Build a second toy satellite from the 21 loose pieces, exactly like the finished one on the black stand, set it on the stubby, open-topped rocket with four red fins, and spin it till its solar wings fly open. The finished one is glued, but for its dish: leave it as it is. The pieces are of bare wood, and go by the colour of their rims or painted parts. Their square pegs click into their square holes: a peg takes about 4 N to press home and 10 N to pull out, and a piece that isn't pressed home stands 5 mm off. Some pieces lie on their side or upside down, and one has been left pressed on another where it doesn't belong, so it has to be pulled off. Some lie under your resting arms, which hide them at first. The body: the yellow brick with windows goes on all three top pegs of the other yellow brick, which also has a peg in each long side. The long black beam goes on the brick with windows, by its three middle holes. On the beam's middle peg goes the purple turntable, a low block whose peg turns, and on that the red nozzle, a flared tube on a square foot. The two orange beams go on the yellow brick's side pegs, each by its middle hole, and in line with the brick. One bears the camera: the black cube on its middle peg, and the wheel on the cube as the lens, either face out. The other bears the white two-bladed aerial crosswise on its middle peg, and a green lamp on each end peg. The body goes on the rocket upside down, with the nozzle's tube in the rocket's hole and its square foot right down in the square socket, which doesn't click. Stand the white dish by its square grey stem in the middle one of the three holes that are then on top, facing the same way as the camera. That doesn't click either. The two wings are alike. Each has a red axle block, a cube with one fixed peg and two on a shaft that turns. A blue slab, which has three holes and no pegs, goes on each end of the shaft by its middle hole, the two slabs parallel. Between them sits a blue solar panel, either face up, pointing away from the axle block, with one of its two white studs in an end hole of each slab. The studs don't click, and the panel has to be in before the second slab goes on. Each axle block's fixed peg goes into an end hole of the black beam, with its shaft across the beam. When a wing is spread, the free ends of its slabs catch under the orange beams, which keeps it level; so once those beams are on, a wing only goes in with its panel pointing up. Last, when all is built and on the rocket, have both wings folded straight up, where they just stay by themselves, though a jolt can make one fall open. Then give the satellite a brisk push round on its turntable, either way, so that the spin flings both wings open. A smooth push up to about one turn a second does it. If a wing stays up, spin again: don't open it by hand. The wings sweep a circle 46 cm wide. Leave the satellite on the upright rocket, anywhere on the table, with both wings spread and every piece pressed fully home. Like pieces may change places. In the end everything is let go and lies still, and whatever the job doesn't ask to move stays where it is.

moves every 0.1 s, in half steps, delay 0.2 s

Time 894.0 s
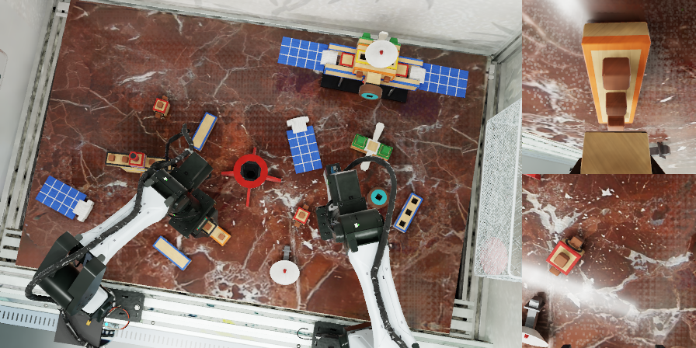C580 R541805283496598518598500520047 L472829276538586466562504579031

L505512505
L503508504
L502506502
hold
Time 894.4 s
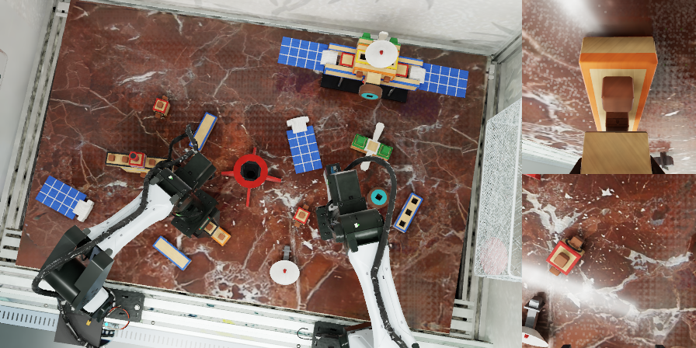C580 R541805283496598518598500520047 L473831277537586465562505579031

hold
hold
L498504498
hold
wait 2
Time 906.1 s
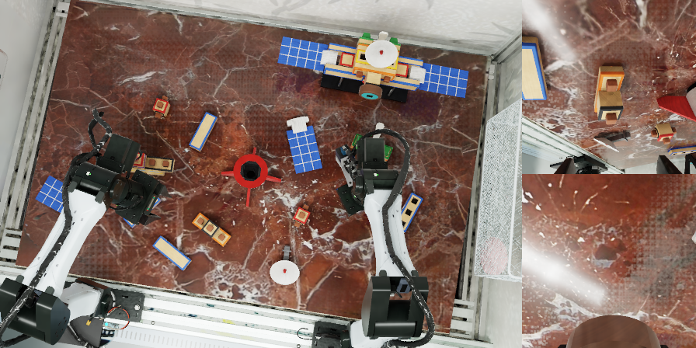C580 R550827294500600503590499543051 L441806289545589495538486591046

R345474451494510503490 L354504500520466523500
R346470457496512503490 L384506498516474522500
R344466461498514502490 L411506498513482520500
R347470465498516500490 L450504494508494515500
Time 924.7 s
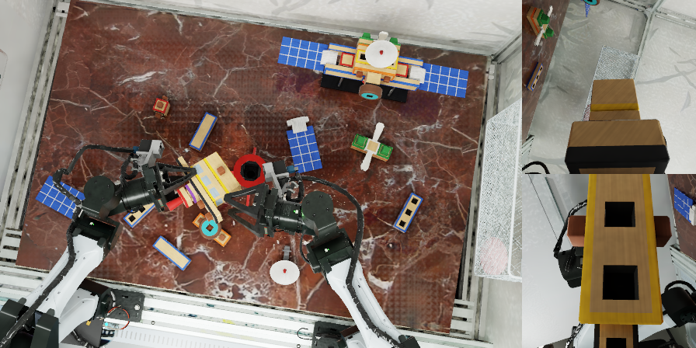C580 R484776286403512520505595470067 L468782301595504531494405531031

hold
R502504500
R502504500
R502504500
R502504500
R502504500
R502504500
R502504500
R500504500
R500504500
R500504500
R500504500
hold
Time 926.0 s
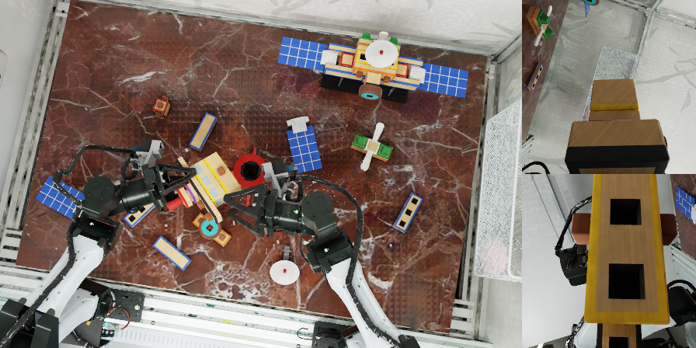C580 R484775286403512519505595470067 L468783301595505530494405532031

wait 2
R490504502
R480506501498500500500
R466508503
R458504506498500500500
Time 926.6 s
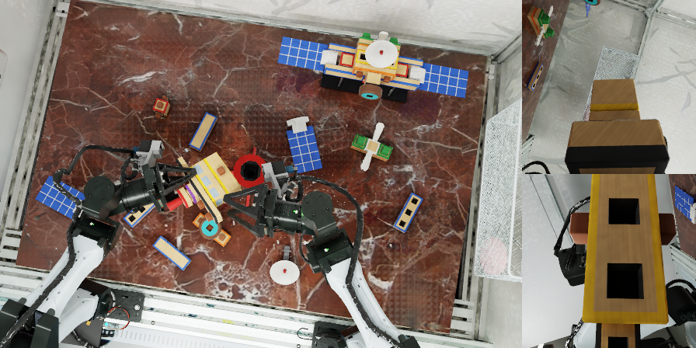C580 R483776285402512518506595469067 L468783301595505530494406532031

R457496513
R458484519507504503500
R461472522509504507500
R461472522509506507500
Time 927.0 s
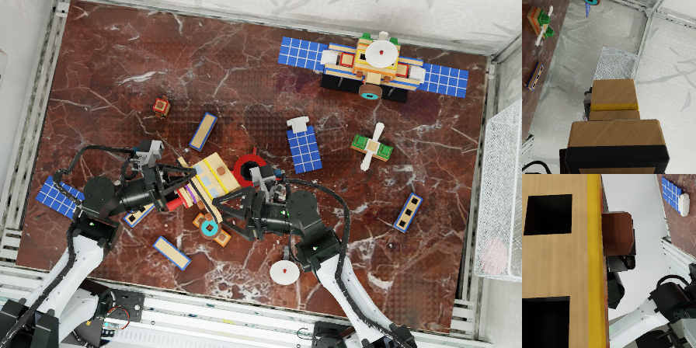C580 R476781284402516515510593464067 L468783301595505530495406532031

R467470521509506507500
R473470518509506507500
R482468517509504507500
R488470516509504507500
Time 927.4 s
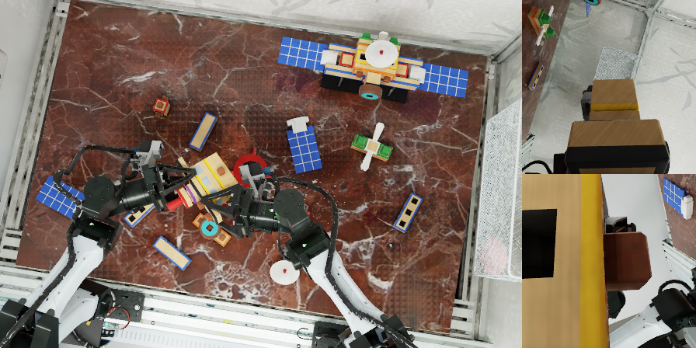C580 R471782285403516516510593465067 L468783301595505530495406532031

R492468513509504507486
R494468513509504507486
R494470511507504507491 L500496502
R495478509505502505500 L502496502
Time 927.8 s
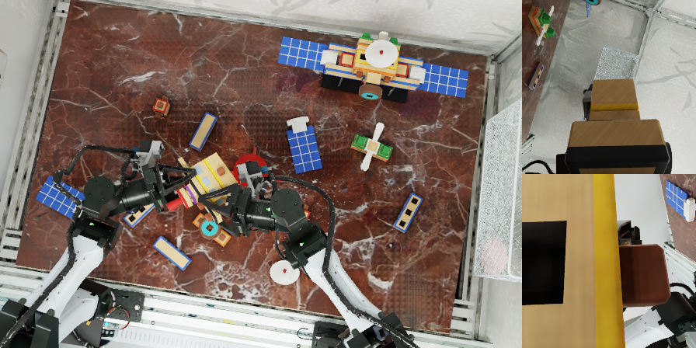C580 R471781286403515517509594466054 L468783301595505530495406532031

R495478507505502505500 L502496502
R495482507507502505500 L500496502
R497488505505500503488 L500496502
R498494502502500502488 L500496502
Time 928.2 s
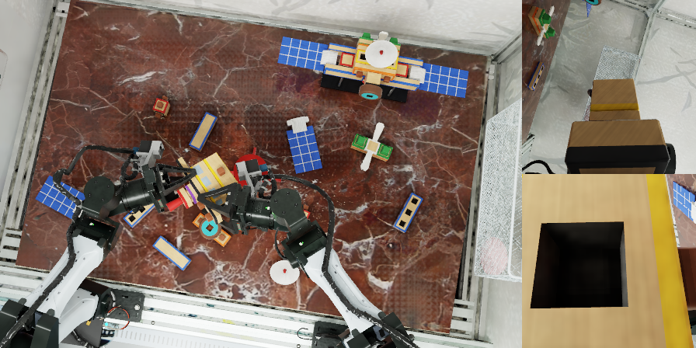C580 R470779287402513518507594467053 L468783301595505530495406532031

R500498500500500500493 L500496502
L500496502
hold
hold
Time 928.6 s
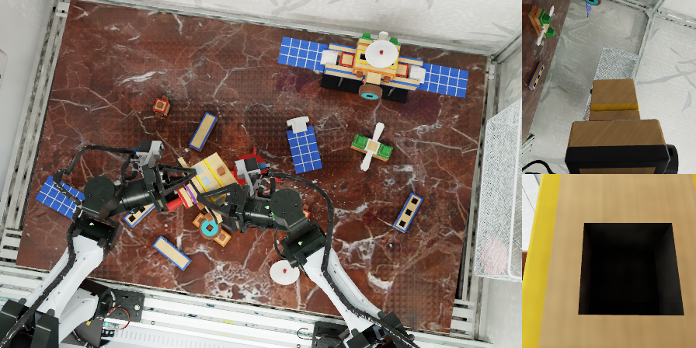C580 R470778287402512518506595468041 L468783301595505530495406532031

R502502500500500500460
R502502500500500500460
R502500500500500500470
R502500500500500500470
R502500500500500500470
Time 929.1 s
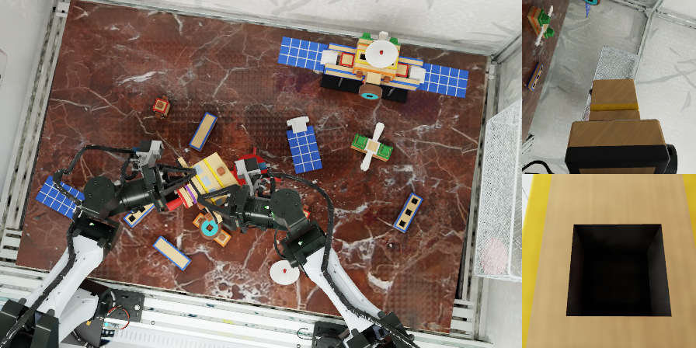C580 R470778287402512518506595468031 L468783301595505530494405532031

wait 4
L500498500500500500514
L500498500500500500508
L500500500500500500507
L500508498
L500508498
L500508498
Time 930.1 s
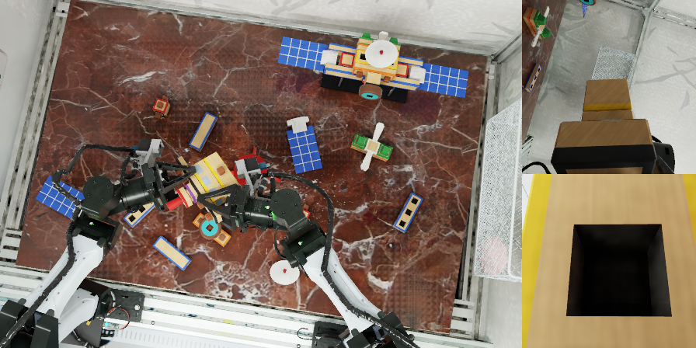C580 R470778288402512518506595469031 L468782302595504531494405531039

L500508498
L491506497
L483506495
L476508490
L468508487
R510502502504512489490 L457510482
R522502509511524478490 L448510478
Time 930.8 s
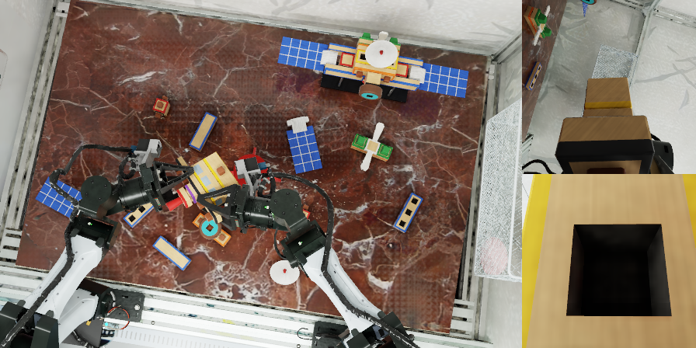C580 R470778287402512518506595469031 L466782301595504530494405531039

R536512521516538459490 L444510476
R546524533522548444490 L445512472
R547524541530548431490 L467524473490506504500
R550518549534544422490 L486534476486508504500
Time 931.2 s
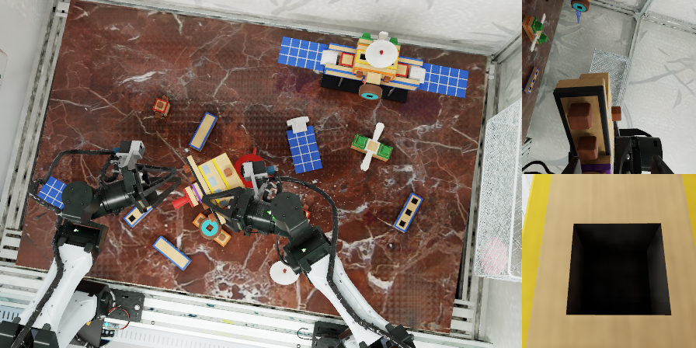C580 R474781288409526531516594469031 L456778300594501534492404526039

R553522553535536414490 L499534480486508504500
R557534554532530406490 L501532484488506504500
R558538550531524402490 L500530488488504504500
R558546548526518397490 L500528490490502504500
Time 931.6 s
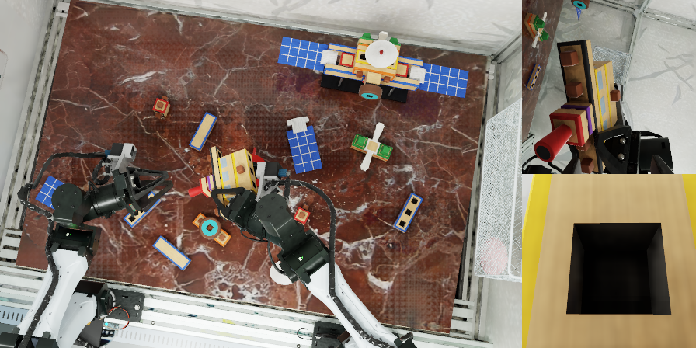C580 R479784293431552551547585477031 L455779299595502532493404528039

R561540543526514397490 L499524492492502501500
R562526545526510397490 L499516494494502501500
R561516543527506399490 L500506498
R561512543525502399490
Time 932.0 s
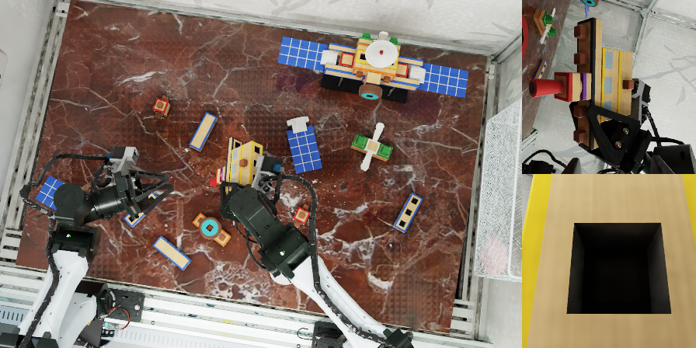C580 R485792298464572560580557481031 L455782297595504531494405532039

R556512538522502408490
R550512533519502416490
R538512522516502437490
R525510516513502455490
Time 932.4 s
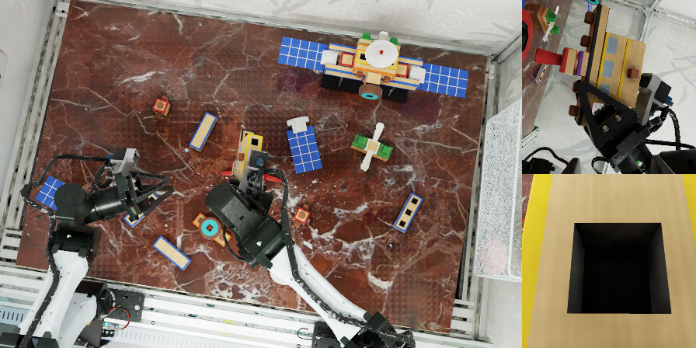C580 R491796303495576565597519486031 L455783297595505530494406532039

R516506512512504472490
R509506509511504482490
R507506509508504487490
R507506509507504491490
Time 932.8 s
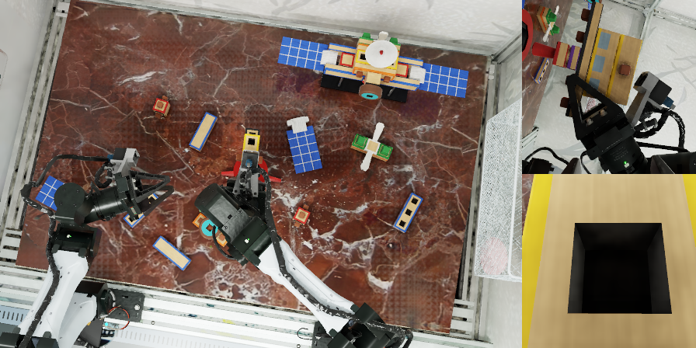C580 R493798303505574567599504488031 L455783297595505530494406532039

R506502511507506493490
R506502511507506493490
R506502511507506493490
R506502511507506493490
R504502510507504495490
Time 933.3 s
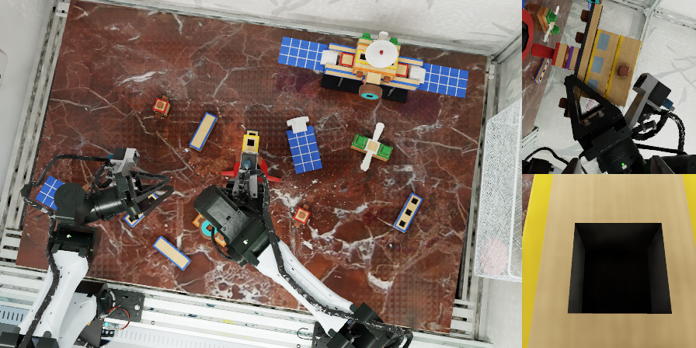C580 R493798303507573568599502488031 L455783297595505530494406533039

R501498508506502497490
R499496504
hold
hold
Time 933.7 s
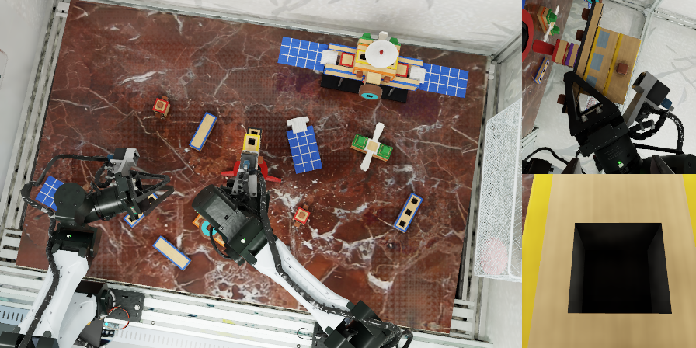C580 R494799304510571569599500487031 L455783297595505530494406532039

hold
hold
hold
R500514500
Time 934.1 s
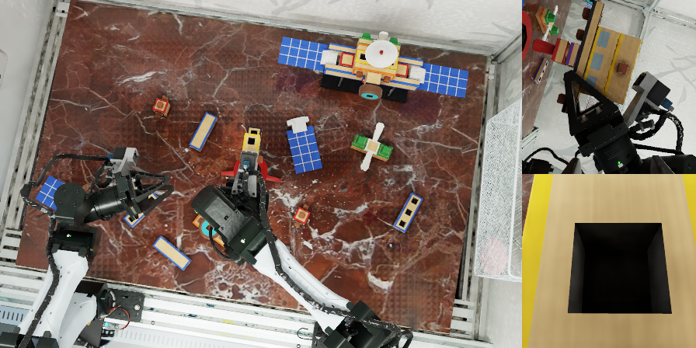C580 R494798304510571570599500487031 L455782297595505530494405532039

R500526500
R500538498
R498542500
R496540503
R495536505
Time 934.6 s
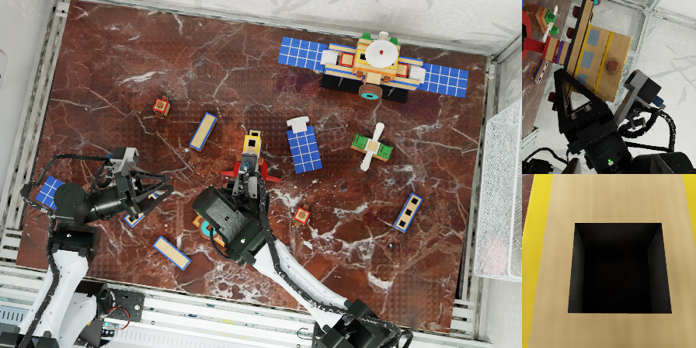C580 R494804304511571569599498487031 L455782297595505530494405532039

R495530505
R495526505
R495514505
R496510503
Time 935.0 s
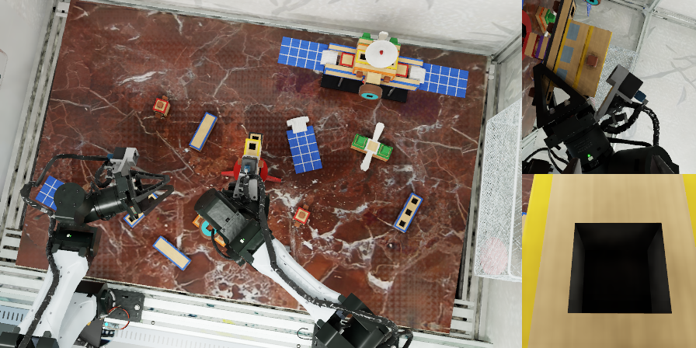C580 R494809304510571570599499487031 L455782297595505530494405532039

R498504502
hold
hold
hold
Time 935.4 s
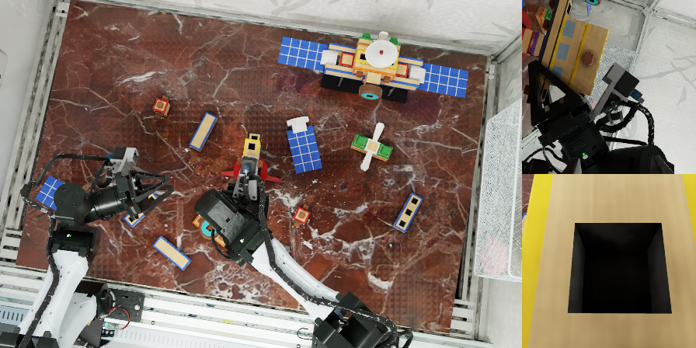C580 R494810304510571570599499487031 L455782297595505530494405532039

R500508498
R500514498
R498512498
R500516500
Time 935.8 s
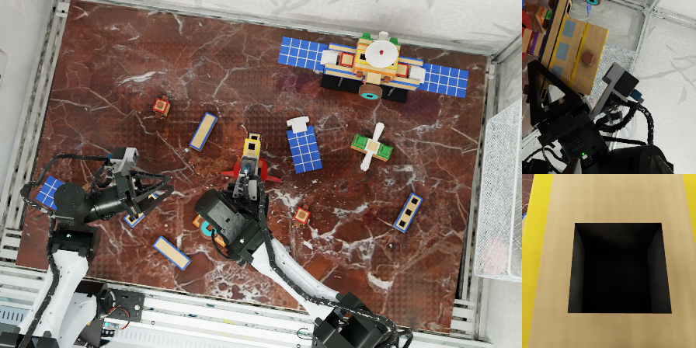C580 R494811304510570570599500487031 L455782297595505530494405532039

R500518500
R500518500
R500518498
R500518498
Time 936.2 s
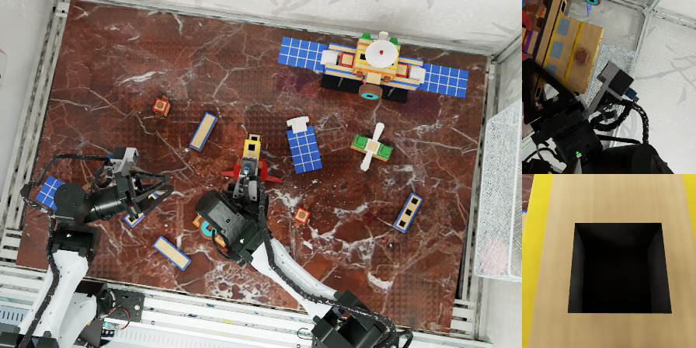C580 R494813304510571570599500487031 L455782297595505530494405532039

R498516500
R500518500
R500520500
R500516498
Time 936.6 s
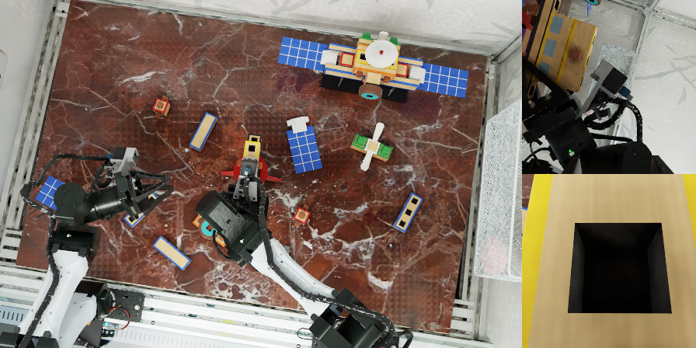C580 R494815304510571570599499487031 L455782297595505530494405532039

R498510498
R500504498
R500504500
hold
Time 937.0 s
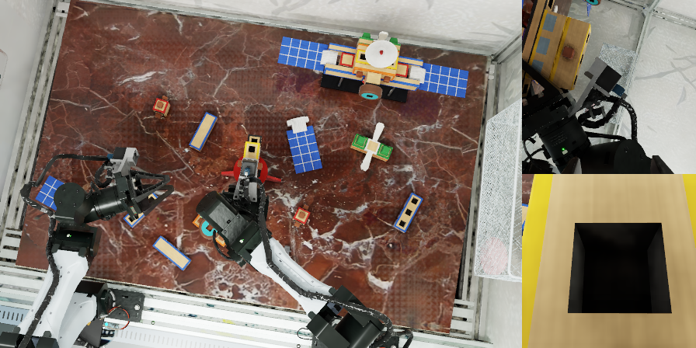C580 R494817304510571570599500487031 L455782297595505530494405532039

R500502500498500500517
R500502498498500500517
R500504498498500500516
R500504498
R502504498
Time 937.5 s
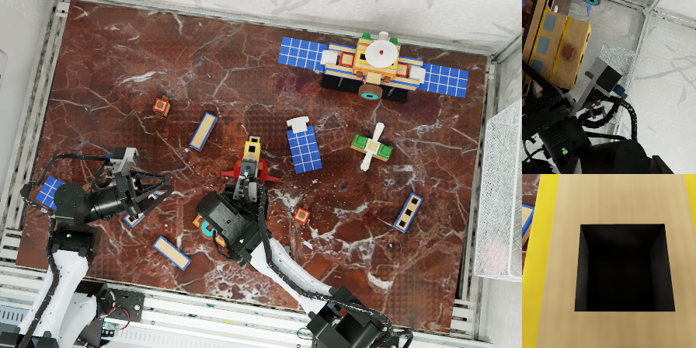C580 R494817304509570570599500487047 L455782297595505530494405532039

R500504498
R500488488
R501472480500500500500
R499452470502500502500
R492430463505500505500
R499412452505500507500
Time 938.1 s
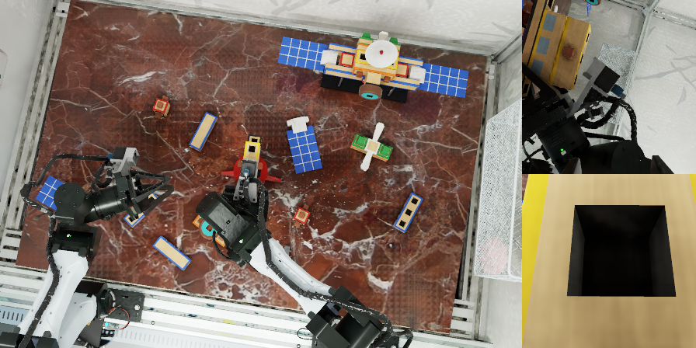C580 R494817302510572569599498488047 L455782297595505530494405532039

R510406444505502505500
R542424429498500498500
R570444416491498491500
R612462416484498486500
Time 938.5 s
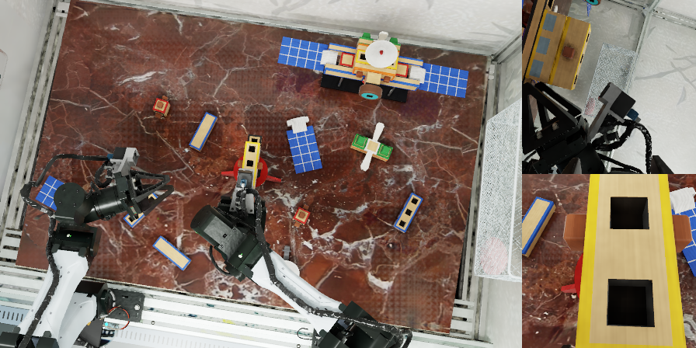C580 R492807295506571570600501490047 L455782297595505530494405532039

R643480415477498481500
R658498423466498479500
R664510436458500478500
R662520449449504482500
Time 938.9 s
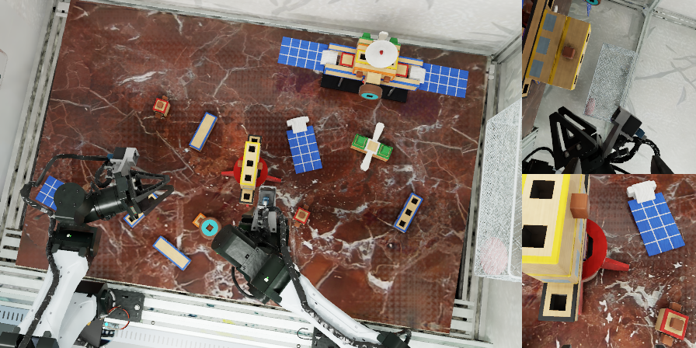C580 R510800284510575566599496490047 L455782297595505530494405532039

R657526455443506487500
R655536458436512494506
R649542457434516502506
R643536456440520515505
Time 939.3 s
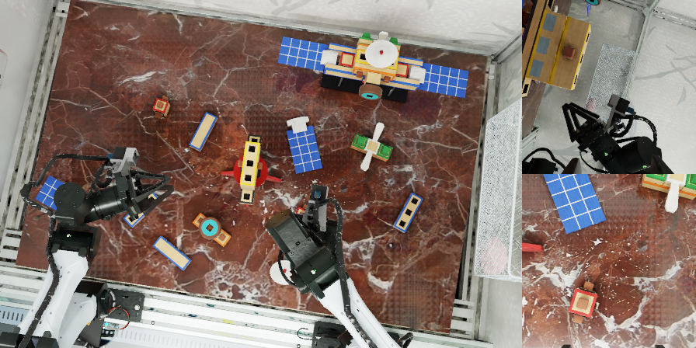C580 R538803281522587545597486479049 L455782297595505530494405532039

R634530461445524525500
R624530475455524533500
R614532490463524538500
R600544519476518538500
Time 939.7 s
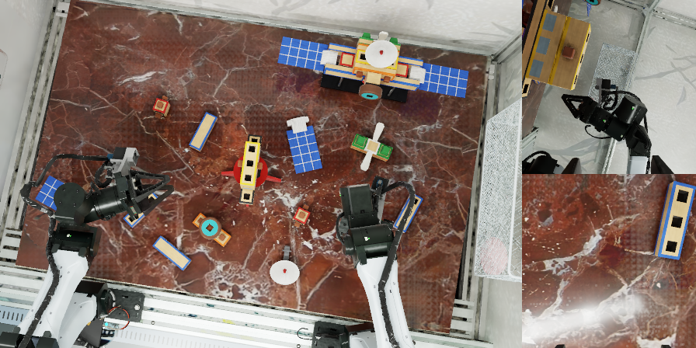C580 R565809278522597514591485461054 L455782297595505530494405532039

R590554543485512535500
R569556556494504529500
R558554564502500524500
R538540549504498516500
